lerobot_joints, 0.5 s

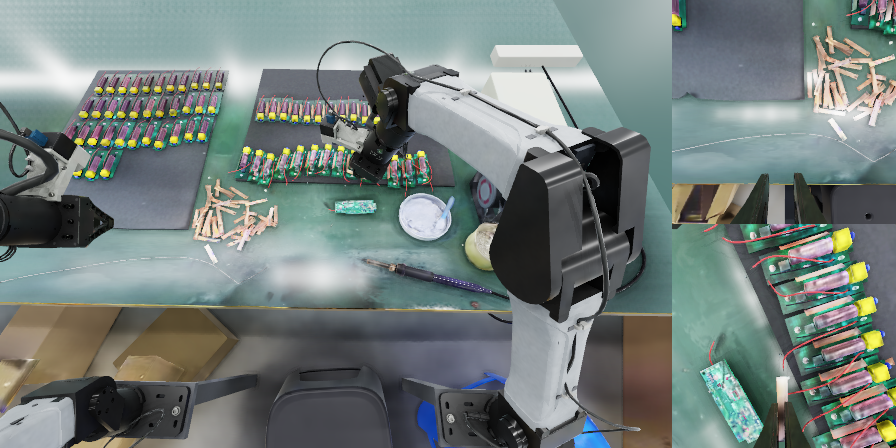R joints 23 129 109 -55 -14 -41, 442 -79 67, 13 32 -94, 91 -41 -1, 6. L joints 6 67 60 -59 2 6, 265 330 175, 41 0 -91, -1 -100 0, 19. Camera 81 -45 566, 43 2 -90, 2 -100 -1
{"right_j1.pos": 23.0, "right_j2.pos": 129.3, "right_j3.pos": 108.8, "right_j4.pos": -55.2, "right_j5.pos": -14.0, "right_j6.pos": -40.8, "right_grip.pos": 7, "left_j1.pos": 5.9, "left_j2.pos": 66.8, "left_j3.pos": 60.4, "left_j4.pos": -59.3, "left_j5.pos": 2.5, "left_j6.pos": 5.7, "left_grip.pos": 21}

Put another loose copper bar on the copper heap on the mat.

{"right_j1.pos": 34.4, "right_j2.pos": 126.8, "right_j3.pos": 107.8, "right_j4.pos": -53.1, "right_j5.pos": -9.1, "right_j6.pos": -27.7, "right_grip.pos": 3, "left_j1.pos": 5.9, "left_j2.pos": 66.8, "left_j3.pos": 60.4, "left_j4.pos": -59.3, "left_j5.pos": 2.5, "left_j6.pos": 5.7, "left_grip.pos": 22}
